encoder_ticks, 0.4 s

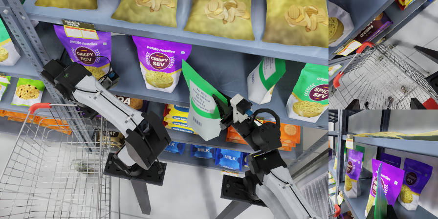R joints 31 25 9 30 -22 -4, 190 -20 280, 59 78 21, 77 -62 15, 14. L joints 63 67 68 -83 16 99, 130 354 203, 31 -1 -95, -58 -79 -18, 59. Camera -294 43 1095, 45 9 -89, 20 -98 0
2399,2337,2146,2390,1802,2003,14,2763,2807,2822,1101,2234,3177,59

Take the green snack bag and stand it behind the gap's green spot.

2399,2334,2144,2379,1818,1997,9,2770,2805,2851,1108,2238,3148,60
